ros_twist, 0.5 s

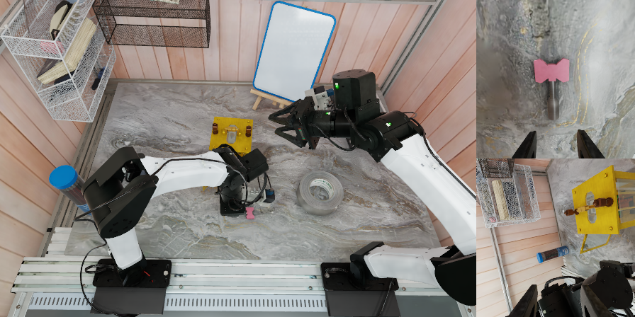R 274 -58 328, 38 79 -49, -20 -45 -87, 37. L 176 36 55, -1 -8 -100, -100 -4 1, 37. Camera -151 41 839, 54 -2 -84, 1 -100 2

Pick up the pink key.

right_twist: {linear: {x: -0.002, y: 0.001, z: 0.001}, angular: {x: 0.00, y: 0.00, z: 0.01}}
right_gripper: {position: 0.037}
left_twist: {linear: {x: 0.001, y: -0.004, z: -0.064}, angular: {x: 0.00, y: 0.00, z: 0.00}}
left_gripper: {position: 0.038}
